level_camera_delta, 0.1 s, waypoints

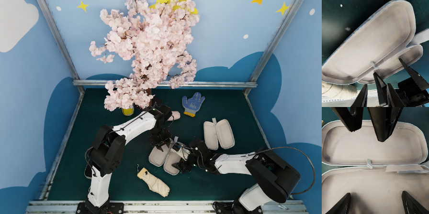R 111 873 361, -63 71 32, 46 1 89, 79. L 43 809 391, 31 93 -19, 87 -20 44, 28. Camera 891, 2 78 63, 100 -3 0

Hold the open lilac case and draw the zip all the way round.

R516521485494501494501 L505513492479479512501
